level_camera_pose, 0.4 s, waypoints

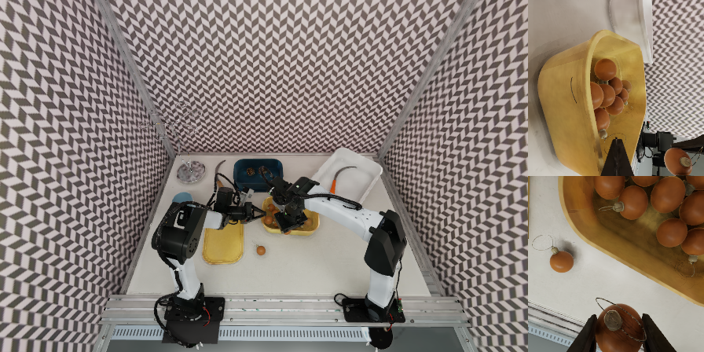R 81 749 353, -10 99 -2, 89 10 44, 36. L -6 806 447, 94 31 15, 34 -92 -17, 0. Camera 882, 0 78 63, 100 0 0
R520687338490599498589510544036 L499701362594531515534408483000

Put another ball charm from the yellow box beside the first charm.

R514689332488599503567506574031 L498704361593535515537408486000
